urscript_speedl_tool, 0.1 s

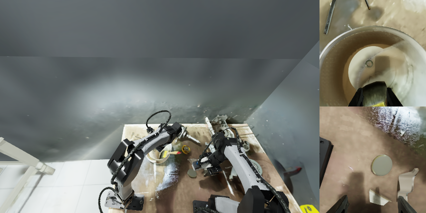R 262 735 223, -33 93 -13, -27 4 96, 64. L 12 749 369, -26 93 27, 66 -3 75, 32. Camera 854, 2 73 68, 100 -3 0

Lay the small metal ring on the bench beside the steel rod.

speedl(in_tool([-0.004, 0.001, 0.003, 0.00, 0.00, 0.00]), a=5) # right
rq_move(79) # right
speedl(in_tool([0.004, 0.003, -0.004, 0.00, 0.00, 0.00]), a=5) # left
rq_move(170) # left
